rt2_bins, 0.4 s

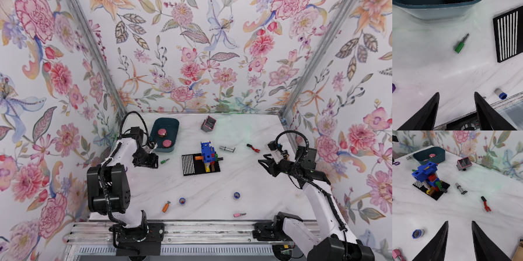R 270 -254 185, 64 51 -57, 63 -78 0, 40. L 283 293 96, 5 -21 -98, -25 -95 19, 63. Camera -124 71 882, 63 -1 -77, 0 -100 1

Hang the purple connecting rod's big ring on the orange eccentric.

0 128 128 127 128 129 127 143 140 160 121 146 137 96 82
